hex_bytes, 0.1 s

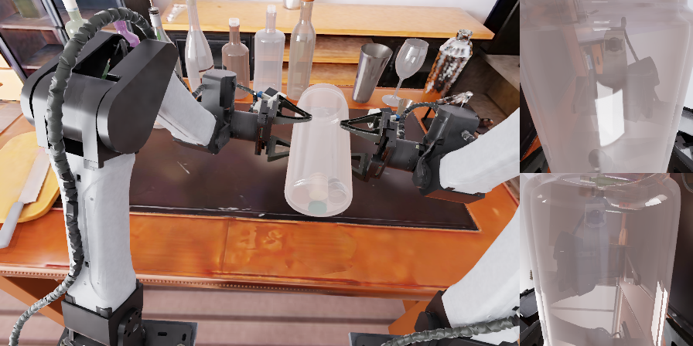R 171 369 424, -94 3 33, 7 99 10, 93. L 91 368 444, 99 6 -12, 5 -99 -14, 93. Camera 531, 2 74 68, 100 -2 0

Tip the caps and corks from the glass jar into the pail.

8067FE7FF8067F38040D47FE8007F880C8137FA255
